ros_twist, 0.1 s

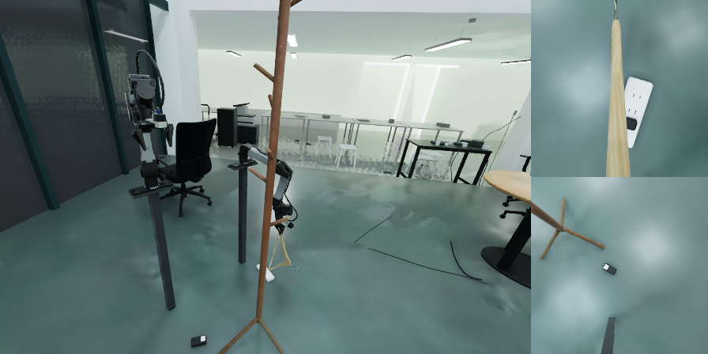R 281 -358 1178, 46 -1 -89, 0 -100 1, 93. L 317 403 428, 25 0 -97, 5 -100 1, 12. Camera 1148 -680 1417, -63 67 -38, 71 70 5

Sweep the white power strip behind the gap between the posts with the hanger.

right_twist: {linear: {x: 0.000, y: 0.000, z: 0.000}, angular: {x: 0.00, y: 0.00, z: 0.00}}
right_gripper: {position: 0.093}
left_twist: {linear: {x: -0.012, y: -0.021, z: -0.004}, angular: {x: -0.04, y: 0.01, z: -0.18}}
left_gripper: {position: 0.000}
